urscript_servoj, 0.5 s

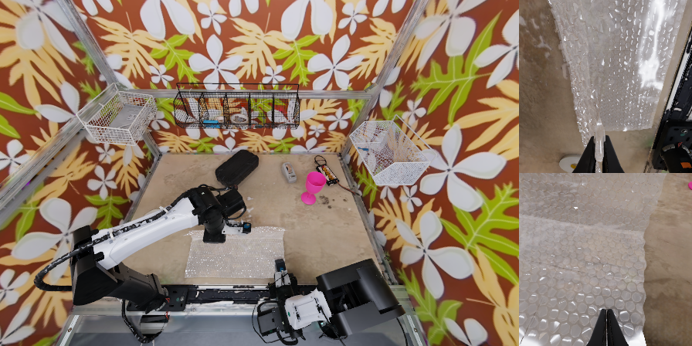R joints 104 93 22 -27 58 97, 98 -128 15, 83 14 -53, 19 -98 4, 0. L joints -52 92 80 -78 -5 38, 184 91 155, 6 6 -100, -100 1 -6, 8. Camera -47 -56 796, 63 0 -78, 0 -100 0
servoj([1.8220, 1.6206, 0.3770, -0.4725, 1.0154, 1.7011]) # right
rq_move(255) # right
servoj([-0.9111, 1.6109, 1.4029, -1.3640, -0.0830, 0.6570]) # left
rq_move(231) # left

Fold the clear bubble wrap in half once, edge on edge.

servoj([1.9069, 1.5380, 0.4105, -0.6369, 0.9625, 1.7522]) # right
rq_move(254) # right
servoj([-1.2650, 1.4093, 1.0863, -1.1684, -0.3207, 0.2661]) # left
rq_move(255) # left
